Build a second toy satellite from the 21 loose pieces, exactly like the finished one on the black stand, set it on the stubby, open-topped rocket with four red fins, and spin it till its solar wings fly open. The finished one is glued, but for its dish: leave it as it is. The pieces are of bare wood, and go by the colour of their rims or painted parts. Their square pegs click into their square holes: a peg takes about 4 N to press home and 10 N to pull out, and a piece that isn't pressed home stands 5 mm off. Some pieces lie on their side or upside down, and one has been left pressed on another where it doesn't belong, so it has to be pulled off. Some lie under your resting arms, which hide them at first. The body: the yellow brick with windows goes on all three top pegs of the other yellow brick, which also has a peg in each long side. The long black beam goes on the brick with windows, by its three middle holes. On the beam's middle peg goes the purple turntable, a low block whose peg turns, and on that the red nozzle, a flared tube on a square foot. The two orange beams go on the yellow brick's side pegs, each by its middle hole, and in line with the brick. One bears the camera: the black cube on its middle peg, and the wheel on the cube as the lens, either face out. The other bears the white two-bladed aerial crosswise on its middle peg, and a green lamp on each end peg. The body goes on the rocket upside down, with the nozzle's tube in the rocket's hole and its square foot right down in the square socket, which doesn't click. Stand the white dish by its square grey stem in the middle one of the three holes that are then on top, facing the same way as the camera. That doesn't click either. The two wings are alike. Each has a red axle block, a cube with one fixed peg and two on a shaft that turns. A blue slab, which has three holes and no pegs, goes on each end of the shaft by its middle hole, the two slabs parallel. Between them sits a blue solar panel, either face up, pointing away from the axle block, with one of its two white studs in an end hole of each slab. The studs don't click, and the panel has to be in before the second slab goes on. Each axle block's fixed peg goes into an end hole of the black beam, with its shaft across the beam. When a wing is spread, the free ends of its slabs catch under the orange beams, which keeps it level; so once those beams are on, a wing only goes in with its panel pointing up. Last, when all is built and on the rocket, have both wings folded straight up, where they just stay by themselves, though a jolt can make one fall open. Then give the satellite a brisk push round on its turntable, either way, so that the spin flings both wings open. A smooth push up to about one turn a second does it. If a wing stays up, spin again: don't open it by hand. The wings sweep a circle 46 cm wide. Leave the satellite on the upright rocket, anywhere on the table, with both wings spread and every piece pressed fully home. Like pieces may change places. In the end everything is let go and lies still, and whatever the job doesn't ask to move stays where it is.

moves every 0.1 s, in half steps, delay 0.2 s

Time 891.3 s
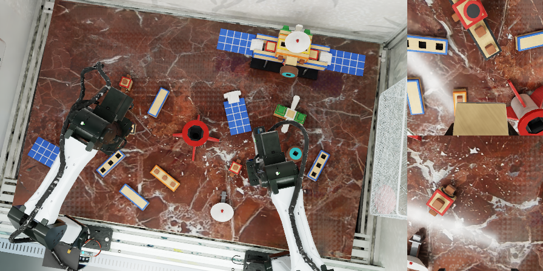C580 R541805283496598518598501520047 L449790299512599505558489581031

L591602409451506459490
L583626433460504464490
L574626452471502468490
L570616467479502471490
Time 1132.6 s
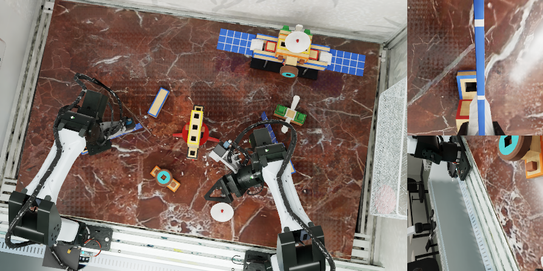C580 R506802266419549468537585537082 L425822305499600503536503407016

L496516484492500499490
L495516483492500501490
L495516483492500501490
L496514484492500501490
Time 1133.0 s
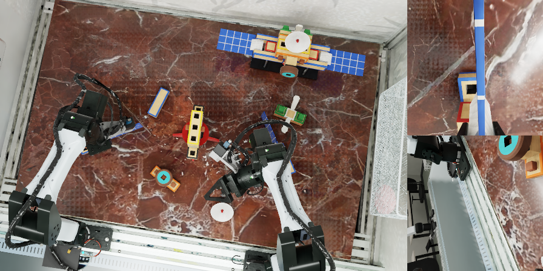C580 R506802266419549468537585537082 L425823306500600503536503407016

L496510490
L497504494
L499502494
L499500496
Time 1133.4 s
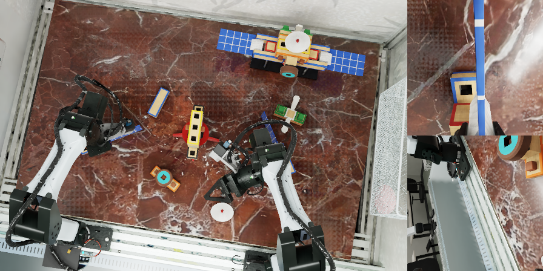C580 R506802266419549468537586536082 L424824304499600500537500407016

L499500496
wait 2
L499506506
L497512519500496500490
L496520525
L497522533502494500490
L499516535506496499490
L503510532508498497490
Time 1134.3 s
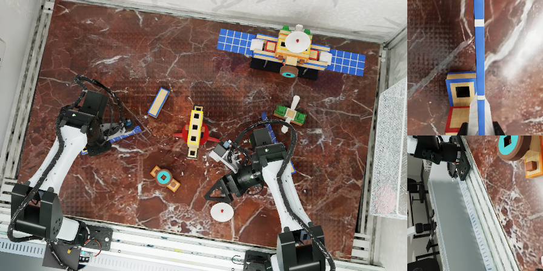C580 R506802266419549468537586536082 L423828304498600496538497408016

L504504528510498496490
L504506526510500498490
L504506526510500498490
L503506522508500499490
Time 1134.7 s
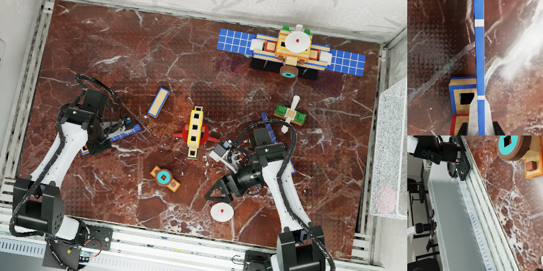C580 R506802266419549468537586536082 L423830305499600496539496408016

L503506520506500499490
L503506520506500499490
L503506520506500499490
L503506520506500499490
L503504520506500499490
L503504520506500499490
L503506520506500499490
L503506520506500499490
L503506520506500499490
L503506520506500499490
L503506520506500499490
L505496519508500499490
L507488521508502499490
L507486521508502499490
L507484519506502501490
L507488517
L504490514
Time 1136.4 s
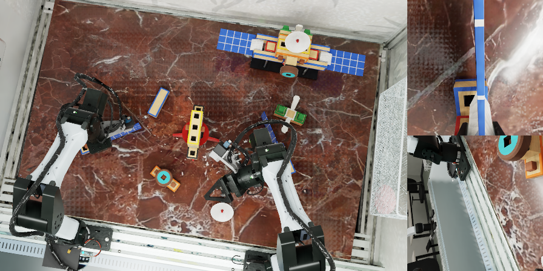C580 R506802266419549468537586536082 L423829306499600497539498408016

L502496510
L502498510
L502498510
L502496510
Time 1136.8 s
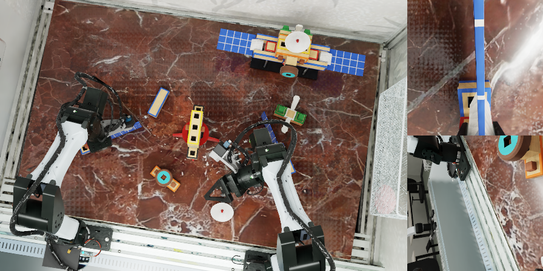C580 R506802266419549468537585536082 L423830307499600497539498408016

L502496510
L501496508
L501496508
L501494508
L501494508
L501494506
L503496504
